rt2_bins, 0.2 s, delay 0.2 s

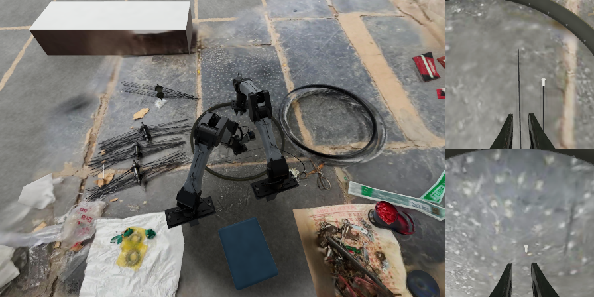R 530 -228 60, 4 4 -100, -27 -96 -5, 24. L 288 -176 48, -1 -65 -76, -100 2 0, 20. Camera -344 167 1143, 52 -17 -84, -32 -95 0

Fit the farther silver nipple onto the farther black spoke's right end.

0 128 128 128 128 127 128 189 128 128 128 128 128 128 200
